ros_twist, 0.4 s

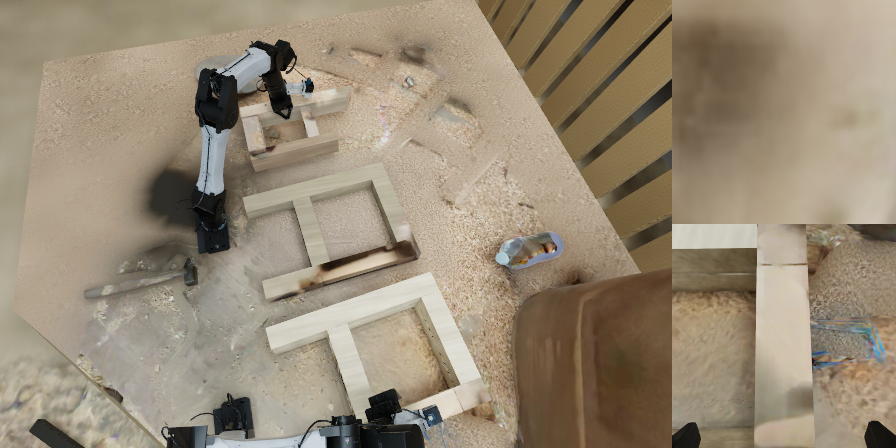R 383 -353 175, 58 5 -81, 9 -100 0, 94. L 290 645 72, 13 -1 -99, 0 -100 1, 45. Camera 242 -306 1106, 10 43 -90, 97 -23 0

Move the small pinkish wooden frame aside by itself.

right_twist: {linear: {x: 0.000, y: 0.000, z: 0.000}, angular: {x: 0.00, y: 0.00, z: 0.00}}
right_gripper: {position: 0.095}
left_twist: {linear: {x: 0.002, y: -0.001, z: -0.058}, angular: {x: 0.00, y: 0.00, z: 0.00}}
left_gripper: {position: 0.000}
